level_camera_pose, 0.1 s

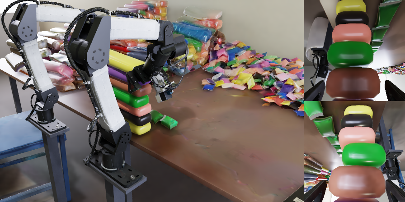R -39 341 917, -38 80 46, -73 5 -68, 93. L -190 338 1077, 44 79 -42, 73 -4 68, 93. Camera 529, 0 40 92, 100 0 0
R490585479462580546427505432093 L453584519544579458573496568093

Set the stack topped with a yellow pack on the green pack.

R490585479462580546427504432094 L452585520542581459573496568094
